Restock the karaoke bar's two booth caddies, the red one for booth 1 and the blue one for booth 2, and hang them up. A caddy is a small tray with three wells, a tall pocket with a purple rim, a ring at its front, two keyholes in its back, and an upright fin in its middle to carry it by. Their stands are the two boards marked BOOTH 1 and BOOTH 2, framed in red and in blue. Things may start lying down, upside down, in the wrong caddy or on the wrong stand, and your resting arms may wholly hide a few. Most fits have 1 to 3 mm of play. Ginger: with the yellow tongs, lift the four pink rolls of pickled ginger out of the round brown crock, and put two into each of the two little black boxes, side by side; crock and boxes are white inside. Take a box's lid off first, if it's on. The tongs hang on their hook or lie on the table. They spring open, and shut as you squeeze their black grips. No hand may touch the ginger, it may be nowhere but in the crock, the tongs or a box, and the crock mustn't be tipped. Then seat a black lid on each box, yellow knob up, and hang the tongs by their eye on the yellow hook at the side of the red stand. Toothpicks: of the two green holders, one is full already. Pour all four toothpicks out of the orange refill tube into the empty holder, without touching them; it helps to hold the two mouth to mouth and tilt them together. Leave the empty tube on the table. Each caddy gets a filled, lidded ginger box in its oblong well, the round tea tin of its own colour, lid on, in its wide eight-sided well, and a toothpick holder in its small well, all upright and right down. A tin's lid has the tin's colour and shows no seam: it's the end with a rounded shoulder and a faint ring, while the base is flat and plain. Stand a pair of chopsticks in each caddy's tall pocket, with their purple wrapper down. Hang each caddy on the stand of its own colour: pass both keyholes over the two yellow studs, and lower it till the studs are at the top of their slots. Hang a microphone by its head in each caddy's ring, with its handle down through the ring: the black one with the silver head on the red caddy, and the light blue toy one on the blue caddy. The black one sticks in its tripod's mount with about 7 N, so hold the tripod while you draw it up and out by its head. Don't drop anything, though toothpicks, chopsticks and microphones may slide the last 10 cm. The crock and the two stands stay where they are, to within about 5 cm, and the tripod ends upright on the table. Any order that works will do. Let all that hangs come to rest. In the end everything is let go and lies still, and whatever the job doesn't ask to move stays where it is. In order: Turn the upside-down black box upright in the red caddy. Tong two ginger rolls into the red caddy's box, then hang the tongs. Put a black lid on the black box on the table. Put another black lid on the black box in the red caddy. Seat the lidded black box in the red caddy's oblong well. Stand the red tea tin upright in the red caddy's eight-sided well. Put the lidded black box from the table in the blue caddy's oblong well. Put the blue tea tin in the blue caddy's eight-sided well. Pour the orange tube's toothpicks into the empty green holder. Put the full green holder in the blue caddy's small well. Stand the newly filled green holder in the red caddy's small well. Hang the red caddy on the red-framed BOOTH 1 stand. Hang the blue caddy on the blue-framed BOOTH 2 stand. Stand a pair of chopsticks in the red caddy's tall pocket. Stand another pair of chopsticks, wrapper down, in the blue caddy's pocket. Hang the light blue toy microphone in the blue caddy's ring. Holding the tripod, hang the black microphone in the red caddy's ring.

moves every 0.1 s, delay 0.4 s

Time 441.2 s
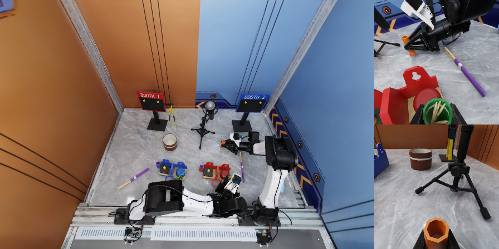C551 R554713381405517526526496597021 L556704323537533587588517456029

R501511500495501500514
R501506501497501500509
R501502501
hold
hold
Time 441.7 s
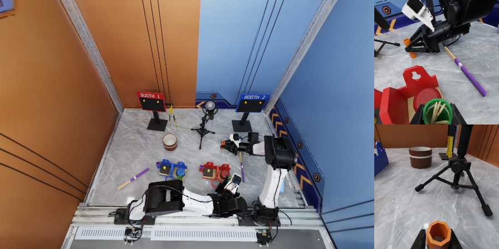C551 R554716380405517526526498597030 L556704323537533587588517456029

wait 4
L499504500501501499500
L498507500502501498500
L498509500
L501507501
L504503502501500498500
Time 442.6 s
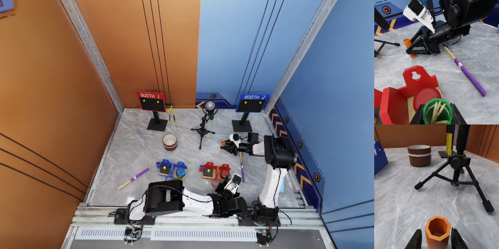C551 R555717381405518527527500596034 L556704323537533587588517456029

L504502502
L505502503
L506502503
L506502503
L507503503
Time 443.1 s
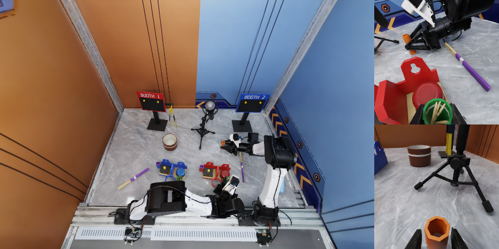C551 R555717381405518527527500596034 L555708323537532587588517456029

L507501503500500498500
L509499503501500497500
L508497501501500495500
L507498500501501494500
L506498499501501493500
